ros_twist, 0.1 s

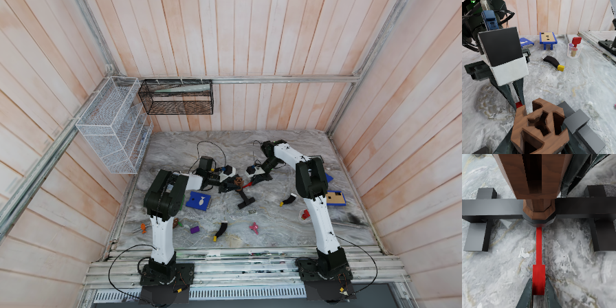R 389 -60 20, -33 60 -73, 89 45 -3, 12. L 352 17 77, -6 -97 -26, -100 6 0, 40. Camera -117 59 880, 63 -1 -78, -2 -100 0

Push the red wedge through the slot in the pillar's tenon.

right_twist: {linear: {x: -0.012, y: 0.015, z: 0.000}, angular: {x: 0.00, y: 0.00, z: 0.00}}
right_gripper: {position: 0.000}
left_twist: {linear: {x: 0.000, y: 0.000, z: 0.000}, angular: {x: 0.00, y: 0.00, z: 0.00}}
left_gripper: {position: 0.026}
